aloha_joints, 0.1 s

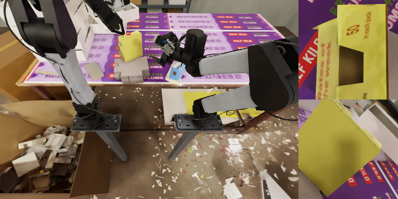R joints 19 64 19 34 -30 -46, 291 -42 202, 64 75 -16, 64 -41 65, 92. L joints -4 97 95 -65 23 48, 380 134 234, 32 -42 -85, -83 -55 -4, 48. Camera -244 -1 557, 57 -1 -82, 0 -100 1
[-0.071, 1.696, 1.657, -1.142, 0.409, 0.835, 0.52, 0.330, 1.119, 0.339, 0.596, -0.529, -0.806, 0.99]

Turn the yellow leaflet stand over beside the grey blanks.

[-0.103, 1.676, 1.680, -1.130, 0.359, 0.872, 0.42, 0.330, 1.119, 0.339, 0.596, -0.529, -0.806, 1.00]
